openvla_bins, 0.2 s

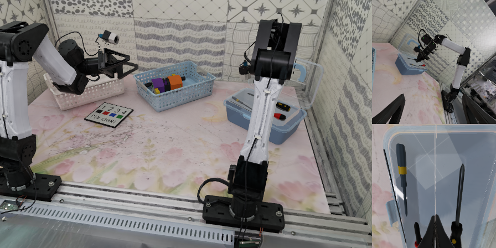R 265 -83 1012, -13 75 65, 69 -40 60, 2. L -184 -200 950, 99 -6 -13, -13 -11 -98, 85. Camera 638, 0 -81 -59

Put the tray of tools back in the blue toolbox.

128 128 128 128 128 128 0 128 128 128 128 128 128 233
